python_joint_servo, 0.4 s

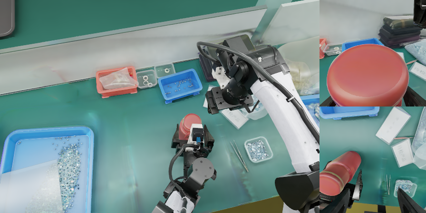R joints 8 124 127 -91 -2 7, 416 -164 168, 5 5 -100, 2 -100 -5, 72. L joints -48 120 47 59 -32 -7, 397 -75 77, 95 -26 -20, -26 -96 -2, 84. Camera 192 77 810, 38 -8 -92, -21 -98 0
right.servo_j([0.143, 2.163, 2.221, -1.581, -0.031, 0.127])
right.gripper.move(0.072)
left.servo_j([-0.837, 2.098, 0.822, 1.031, -0.554, -0.115])
left.gripper.move(0.084)

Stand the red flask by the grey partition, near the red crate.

right.servo_j([0.126, 2.095, 2.262, -1.576, 0.034, 0.129])
left.servo_j([-0.833, 2.080, 0.776, 1.057, -0.515, -0.098])
